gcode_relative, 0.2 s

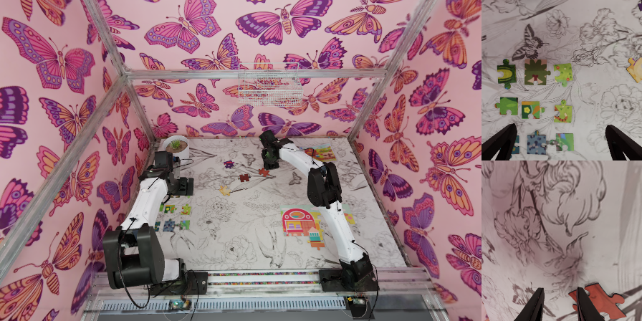R 533 -62 32, 39 4 -92, -90 -17 -39, 35. L 320 332 141, 42 0 -91, 0 -100 0, 92. Camera -137 90 879, 63 -1 -77, -2 -100 0

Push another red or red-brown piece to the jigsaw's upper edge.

T1 G91 G1 X0.1 Y-1.3 Z-0.3 A0.2 B-0.1 C-0.1 S35.5
T2 G91 G1 X0.0 Y0.0 Z0.0 A0.0 B0.0 C0.0 S92.4
